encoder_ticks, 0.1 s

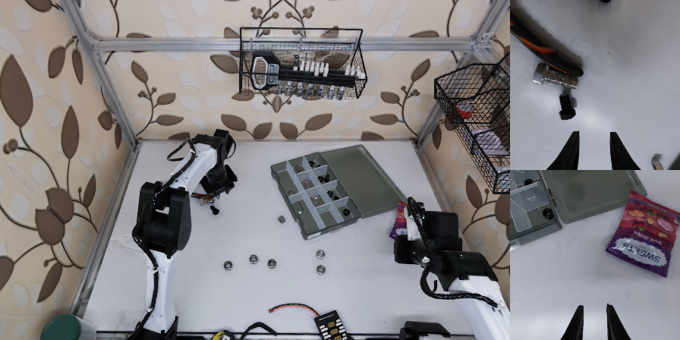R joints -2 49 38 -44 1 0, 236 -316 126, 57 -3 -82, -5 -100 0, 20. L joints -16 126 110 -69 0 -48, 436 188 77, 8 -3 -100, 54 -84 7, 28. Camera -121 64 881, 63 2 -78, 1 -100 -1
2020,2607,2479,1547,2060,2051,20,1867,3482,3302,1258,2052,1504,28

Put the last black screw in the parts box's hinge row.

2020,2607,2479,1547,2060,2051,20,1890,3480,3296,1214,2052,1476,27
